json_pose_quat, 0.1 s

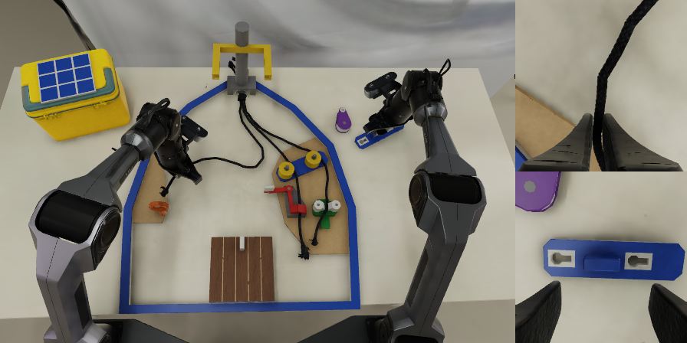R 505 -365 89, 19 -7 -98, 42 -90 15, 61. L 380 165 62, -2 1 -100, -66 -75 0, 6. Camera 9 14 857, 42 -5 -90, -2 -100 5
{"right": {"position": [0.505, -0.365, 0.089], "rotation": [0.057, 0.970, 0.221, 0.087], "gripper": 0.061}, "left": {"position": [0.380, 0.165, 0.062], "rotation": [0.002, -0.936, 0.351, 0.011], "gripper": 0.006}}

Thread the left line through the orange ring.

{"right": {"rotation": [0.058, 0.970, 0.222, 0.087], "gripper": 0.062}, "left": {"position": [0.372, 0.166, 0.062], "gripper": 0.002}}
